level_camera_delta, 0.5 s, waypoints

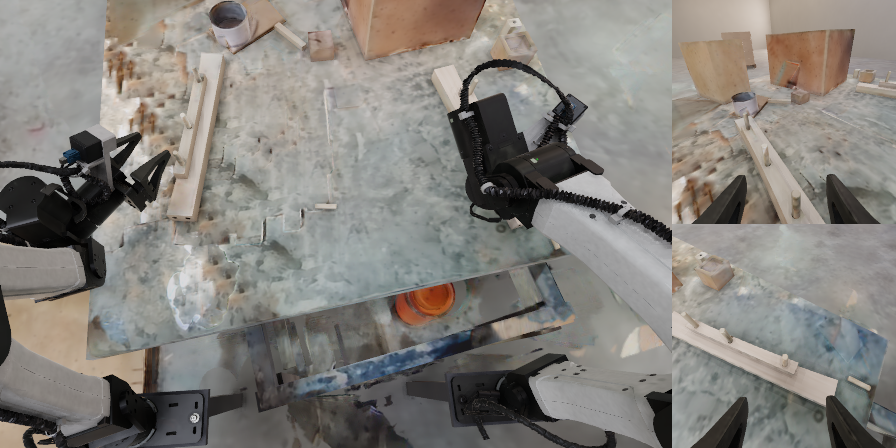R 309 532 318, 59 59 55, 68 0 -73, 56. L -282 571 350, 53 5 85, 85 5 -53, 56. Camera 708, 3 93 36, 100 -4 0

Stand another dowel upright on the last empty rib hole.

R500500500500500500501 L497459484476496511499
